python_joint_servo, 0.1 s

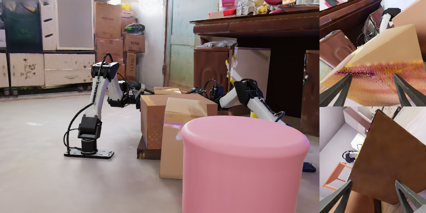R joints 25 152 117 42 -73 65, 485 4 164, -15 99 3, 51 11 -85, 93. L joints -5 123 67 59 78 34, 443 194 172, 12 -99 1, -80 -11 -59, 90. Camera -1049 4 439, 98 10 -20, 10 -99 2
right.servo_j([0.434, 2.650, 2.043, 0.736, -1.281, 1.140])
right.gripper.move(0.093)
left.servo_j([-0.093, 2.149, 1.165, 1.030, 1.354, 0.585])
left.gripper.move(0.090)

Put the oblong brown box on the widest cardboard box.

right.servo_j([0.435, 2.696, 2.053, 0.714, -1.263, 1.148])
left.servo_j([-0.076, 2.170, 1.178, 0.909, 1.302, 0.592])
